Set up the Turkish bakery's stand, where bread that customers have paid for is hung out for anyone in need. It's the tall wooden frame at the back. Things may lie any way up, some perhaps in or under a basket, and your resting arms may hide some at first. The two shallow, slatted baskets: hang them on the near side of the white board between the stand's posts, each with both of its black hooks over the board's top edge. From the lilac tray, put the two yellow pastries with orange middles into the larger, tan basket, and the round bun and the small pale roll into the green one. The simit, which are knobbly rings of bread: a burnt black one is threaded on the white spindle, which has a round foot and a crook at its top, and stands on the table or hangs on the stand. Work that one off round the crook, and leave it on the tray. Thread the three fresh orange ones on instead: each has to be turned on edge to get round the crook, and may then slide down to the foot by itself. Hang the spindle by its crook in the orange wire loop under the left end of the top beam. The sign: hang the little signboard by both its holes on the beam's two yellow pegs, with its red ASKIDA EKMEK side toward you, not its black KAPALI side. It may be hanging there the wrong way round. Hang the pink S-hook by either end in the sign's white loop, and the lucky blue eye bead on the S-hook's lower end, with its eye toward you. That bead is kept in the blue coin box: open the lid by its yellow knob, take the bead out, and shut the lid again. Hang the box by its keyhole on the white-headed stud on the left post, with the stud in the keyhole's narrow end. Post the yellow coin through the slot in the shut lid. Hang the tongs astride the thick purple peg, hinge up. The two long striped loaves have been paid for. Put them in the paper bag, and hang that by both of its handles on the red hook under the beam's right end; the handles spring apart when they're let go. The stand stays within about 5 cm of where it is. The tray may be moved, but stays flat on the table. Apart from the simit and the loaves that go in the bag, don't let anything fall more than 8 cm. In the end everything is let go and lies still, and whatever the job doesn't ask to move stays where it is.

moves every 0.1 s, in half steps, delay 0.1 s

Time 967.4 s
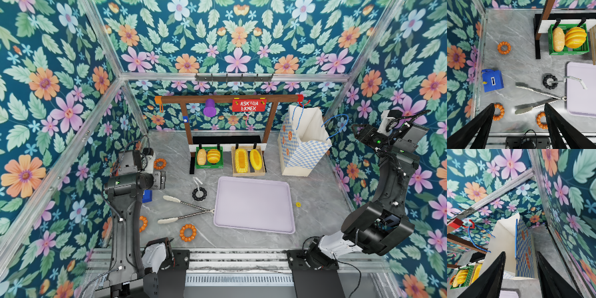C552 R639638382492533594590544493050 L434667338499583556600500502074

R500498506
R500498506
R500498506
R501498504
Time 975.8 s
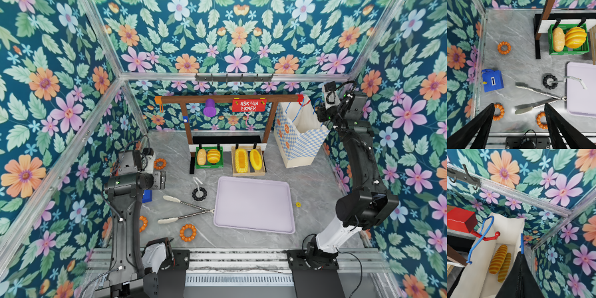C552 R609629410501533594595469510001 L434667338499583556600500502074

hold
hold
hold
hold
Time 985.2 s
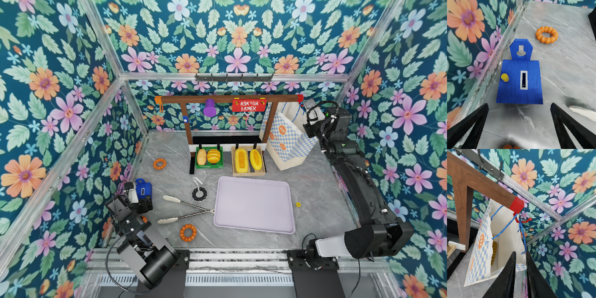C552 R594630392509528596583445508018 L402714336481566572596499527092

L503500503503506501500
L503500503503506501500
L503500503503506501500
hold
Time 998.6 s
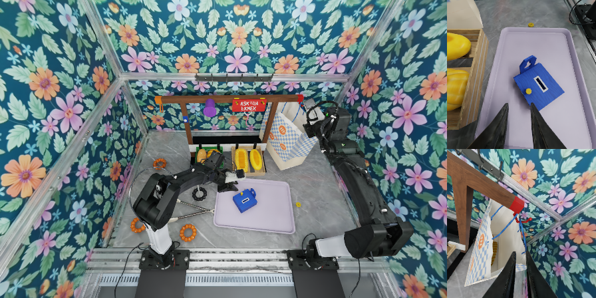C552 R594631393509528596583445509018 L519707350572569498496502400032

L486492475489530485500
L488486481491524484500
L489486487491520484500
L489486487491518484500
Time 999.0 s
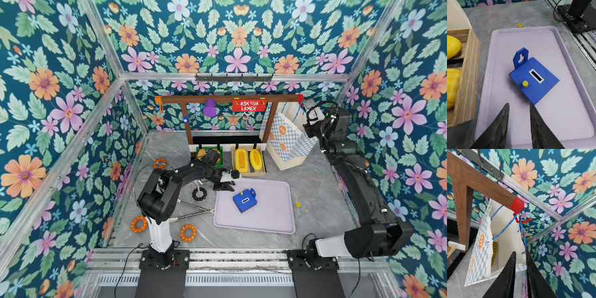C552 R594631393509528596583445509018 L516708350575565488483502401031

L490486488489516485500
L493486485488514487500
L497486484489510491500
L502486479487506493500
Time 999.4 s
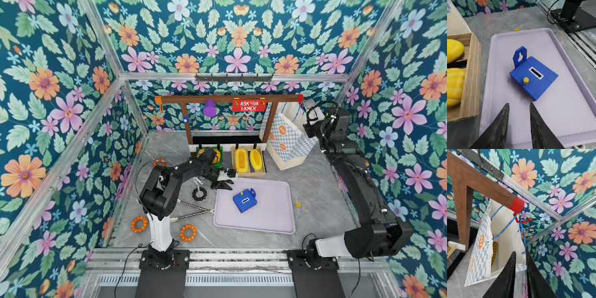C552 R594631393509528596583445509018 L514708351578561485478504403031

L502486480486504496500
L502488480486504496500
L502488480487504498500
L501490483489502497500
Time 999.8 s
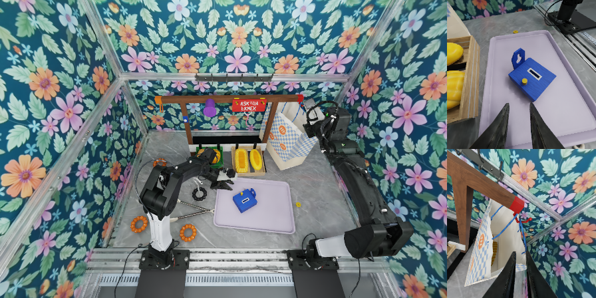C552 R594631393509528596583445509018 L514708350579559483476503403031

L500494487489502499500
L500498492492500500500
L501500496
hold
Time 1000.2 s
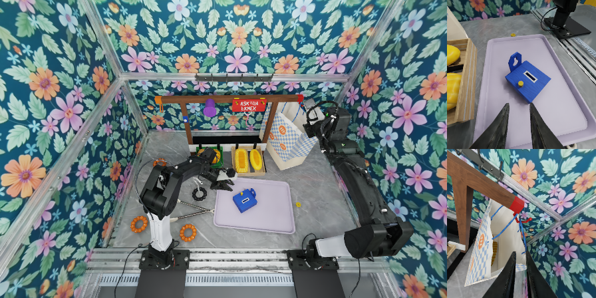C552 R594631393509528596583445509018 L514706349579557479475499403031

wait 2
L510510497
L521516493
L527524493
L531530490
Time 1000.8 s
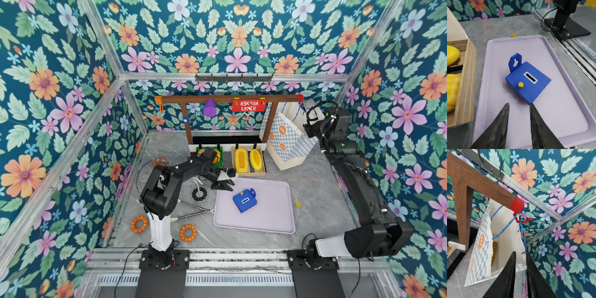C552 R594631393509528596583445509018 L515707349579557479475499403031

L529534493
L530536495
L521528500
L519526500505496503500
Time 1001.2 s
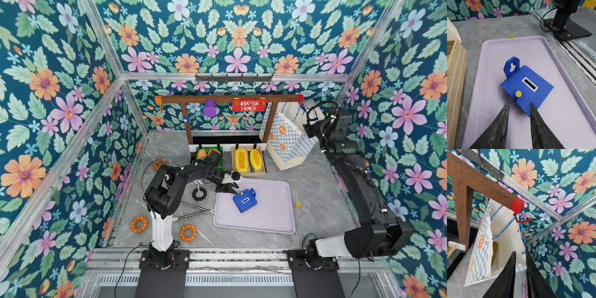C552 R594631393509528596583445509018 L520710346580556477474498403031

L518526503506496505500
L517528501506496505500
L515528502504496505500
L511528503504494507500
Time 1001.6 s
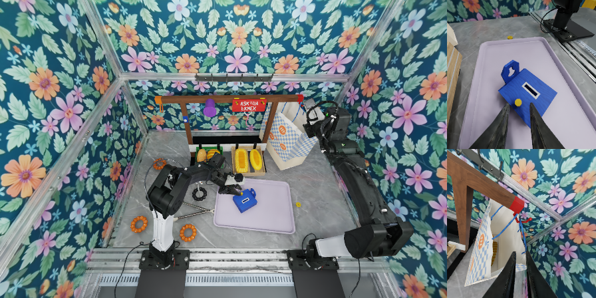C552 R594631393509528596583445509018 L524712345580555477473498404031

L508526506504494507500
L509526503504494507500
L509528503504496507500
L508526504506496506500
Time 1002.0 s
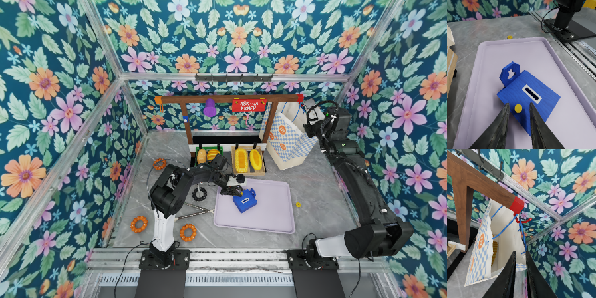C552 R594631393509528596583445509018 L526713345580555477473498404031

L504522505506496506500
L500518506506494506500
L498516507506494506495
L495516506506494506495
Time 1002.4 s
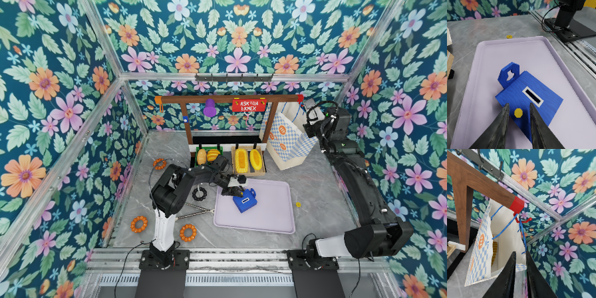C552 R594631393509528596583445509018 L527714345580555476473498404030

L495516506506496506492
L497512505504496505492
L499506504503498503492
L501502502503498501492
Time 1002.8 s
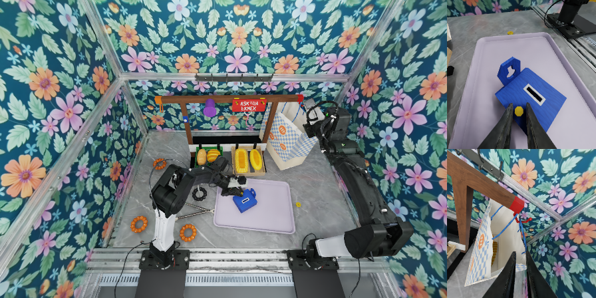C552 R594631393509528596583445509018 L527716345579557479475499403020

L500502500500500500492
L500500500500500500493
L500498500500500500495
L498498501500500500495
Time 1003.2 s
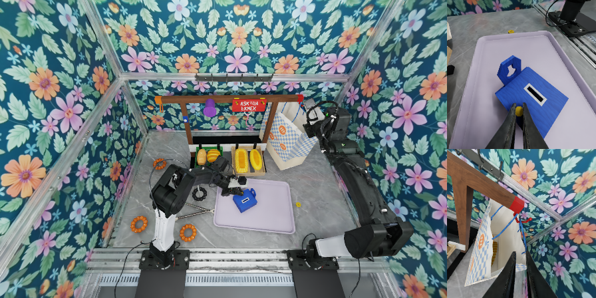C552 R594631393509528596583445509018 L527717346579558480475499403011

L500498500500500500495
L500498500500500500495
L500498500500500500506
hold
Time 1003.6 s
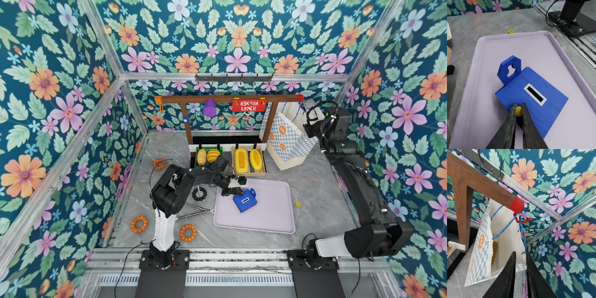C552 R594631393509528596583445509018 L527717346579558480475499403011

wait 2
L499490498510500505500
L501482496521500512500
L503476495531498518500
L502472493538498522500
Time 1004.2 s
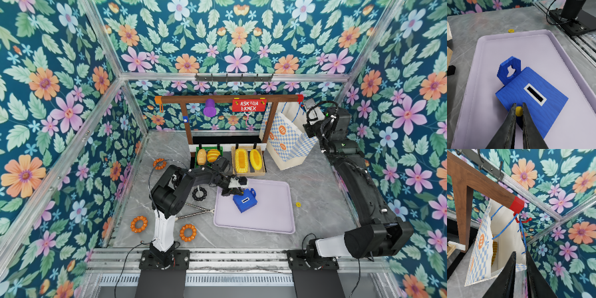C552 R594631393509528596583445509018 L527716345577561482476502403011

L500472494538500522500
L499474496538500522500
L499474496538500520500
L499476496538500520500
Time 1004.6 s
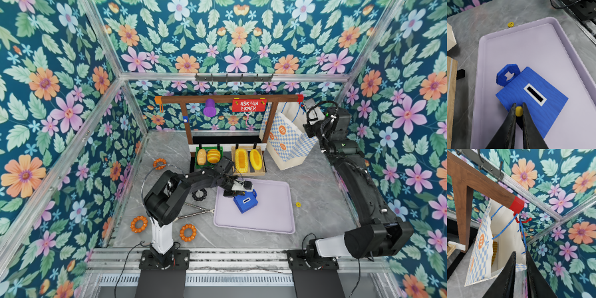C552 R594631393509528596583445509018 L528712344570571493475516405011

L499476496538500520500
L498476494538500520500
L498478494538500520500
L498478494538498520500
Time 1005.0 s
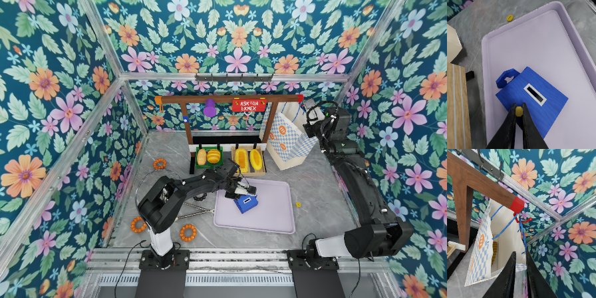C552 R594631393509528596583445509018 L529710342563577506472530409011

L498480494536498520500
L498480494536498520500
L498482494536498520500
L498482494536498520500
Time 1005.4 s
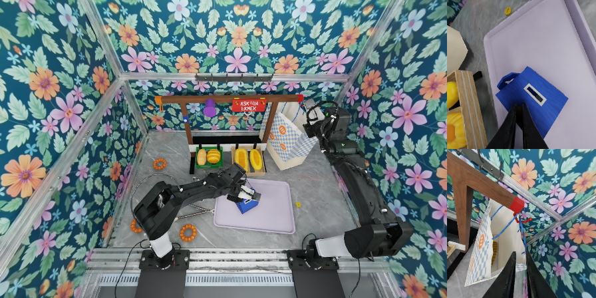C552 R594631393509528596583445509018 L531707340555581519469541414011

L498484494535498518500
L496484495535498518500
L496486495533498519500
L496486495533498519500
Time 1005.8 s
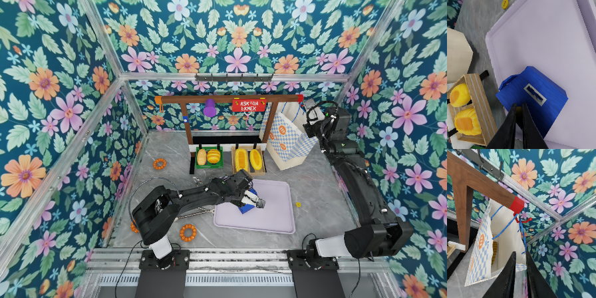C552 R594631393509528596583445509018 L532705338548582531464551422011

L498486494534498521500
L498486494534498521500
L498488494534498521500
L498490494533498519500
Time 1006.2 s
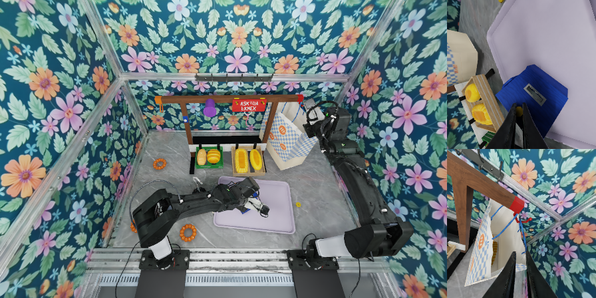C552 R594631393509528596583445509018 L533704335541580544459559430011

L498490494534498521500
L499490496536496520500
L499492498536496520500
L500492500538494520500
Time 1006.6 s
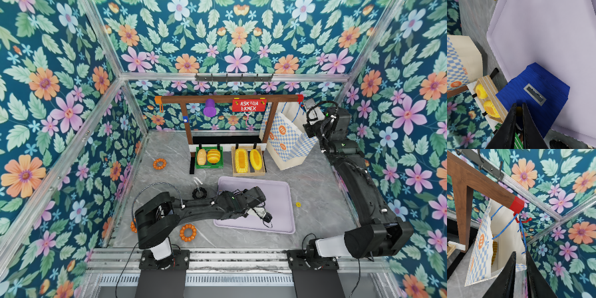C552 R594631393509528596583445509018 L535703332535576554453564440011

L501494502538494520500
L503494501538494520500
L503496501538494520500
L503496501538494522500
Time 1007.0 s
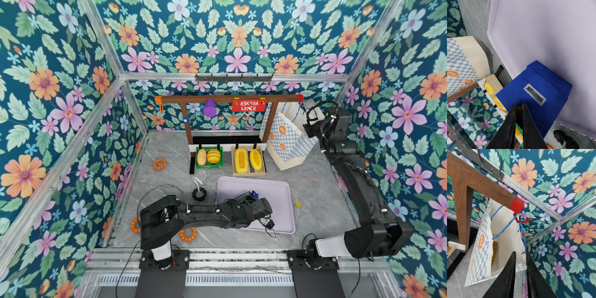C552 R594631393509528596583445509018 L536703329529570566447569450011

L503498501538494522500
L504498501538494522500
L504500501539494523500
L504500501539494523500
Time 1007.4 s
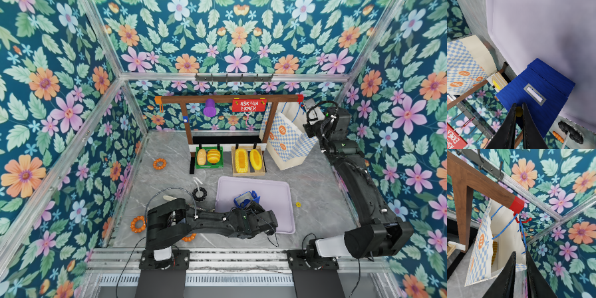C552 R594631393509528596583445509018 L537703326523560576441571462011

L503502501538494522500
L503504501536494520500
L501504504528496516500
L501504504528494516500
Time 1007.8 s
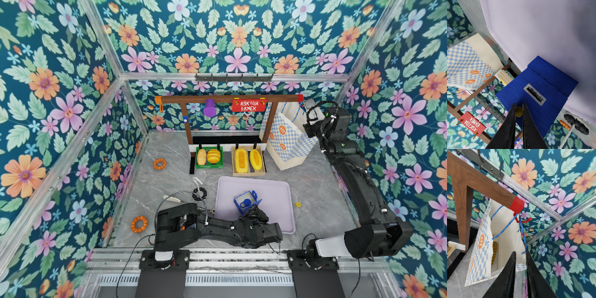C552 R594631393509528596583445509018 L539704323518549585434571474011

L501504504528494516500
L501506502526494517500
L500504506521496512500
L497502509513496508500
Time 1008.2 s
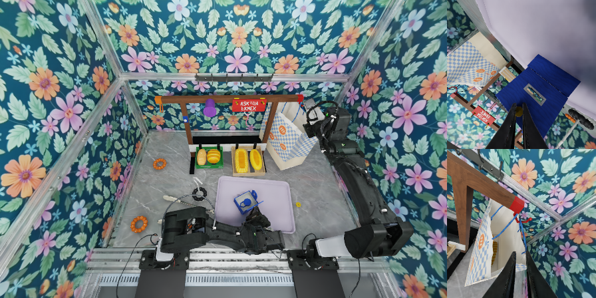C552 R594631393509528596583445509018 L540705322516540590430569482011

L495500512508496506500
L495500510508496504500
L495500510508496504500
L495500510506496505500
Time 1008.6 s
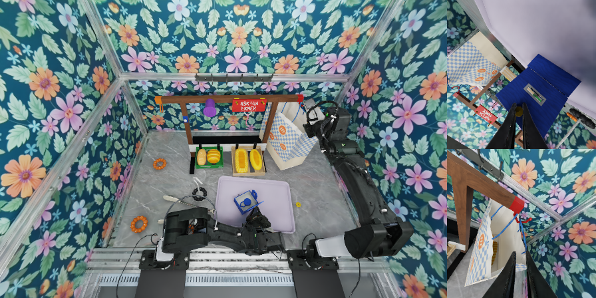C552 R594631393509528596583445509018 L540705322515538591429569483011

L495500510506496505500
L494500508505496503500
L494500508
L495500506
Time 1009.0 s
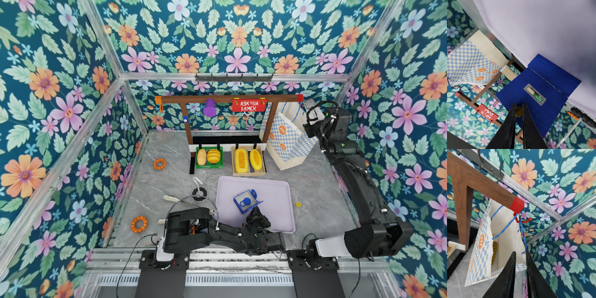C552 R594631393509528596583445509018 L540705323514537592428568484011

L497498503
hold
hold
hold
L499498498500500500516
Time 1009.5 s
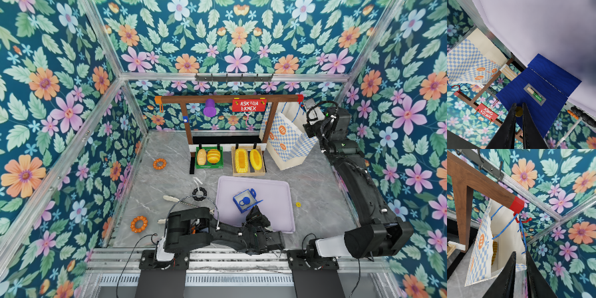C552 R594631393509528596583445509018 L539705324513536592428568484011

L499498498500500500516
L502498499500500500511
L504496499
L504496499
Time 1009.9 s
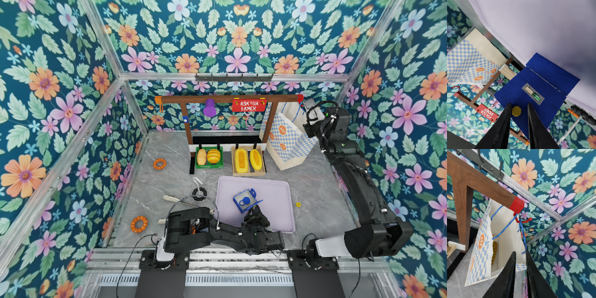C552 R594631393509528596583445509018 L539705324512536592427566484025

L506496498
L503492491
L502488480
L500486475
L499486469
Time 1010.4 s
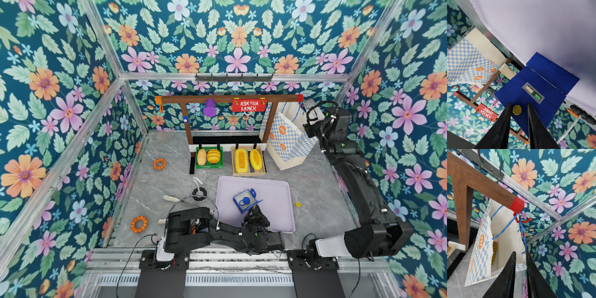C552 R594631393509528596583445509018 L539705323512536592427567483025

R481520487491492490527 L494482460
R462540472482484483527 L489476453
R462542472482484483515 L488478462
R458550461477480480500 L473458481494490494500
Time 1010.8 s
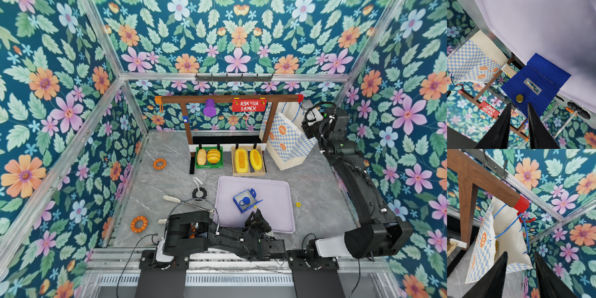C552 R591633392507531595581443513044 L539703317513536592428567484025

R461546456478480477500 L456440501488482489500
R460542452478480477500 L452428509487478485500
R457546451476478476500 L445418517481476481500
R459550450475478474500 L438420524478474482500
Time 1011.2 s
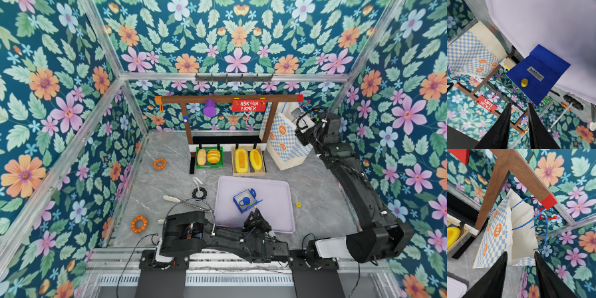C552 R585639388501539592573437526044 L536695316508537592432570477025

R462554451476478476500 L438430524476474484500
R458560446473476473500 L434436523475474481500
R455564443470474472500 L429442520474472479500
R463552449476480476500 L438458511478478482500
